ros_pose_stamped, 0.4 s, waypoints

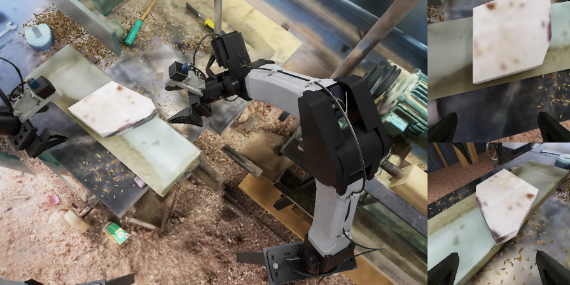R 400 -15 81, 3 88 -47, 100 -6 -5, 88. L 382 252 85, 25 -54 -80, -88 -47 5, 91. Camera 57 1 729, 33 -14 -93, -17 -98 9
right_pose: {position: {x: 0.3999, y: -0.0150, z: 0.0811}, orientation: {x: -0.634, y: -0.579, z: -0.358, w: 0.367}}
right_gripper: {position: 0.0881}
left_pose: {position: {x: 0.3818, y: 0.2523, z: 0.0851}, orientation: {x: 0.816, y: -0.484, z: 0.258, w: 0.181}}
left_gripper: {position: 0.0907}

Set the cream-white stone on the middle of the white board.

right_pose: {position: {x: 0.4075, y: -0.0184, z: 0.1071}, orientation: {x: -0.616, y: -0.592, z: -0.376, w: 0.359}}
right_gripper: {position: 0.0883}
left_pose: {position: {x: 0.3805, y: 0.2566, z: 0.1111}, orientation: {x: 0.808, y: -0.492, z: 0.274, w: 0.171}}
left_gripper: {position: 0.0916}
